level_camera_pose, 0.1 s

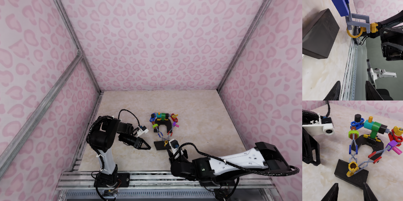R 104 732 268, -39 45 80, 89 -5 46, 35. L -26 796 296, 92 21 -33, 10 -95 -31, 37. Camera 872, -1 75 66, 100 1 0
R526683317461545580589495546035 L493699324592521467510405469037

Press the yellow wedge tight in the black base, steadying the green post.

R526683317461544581589495546034 L493699324592521467510405469038
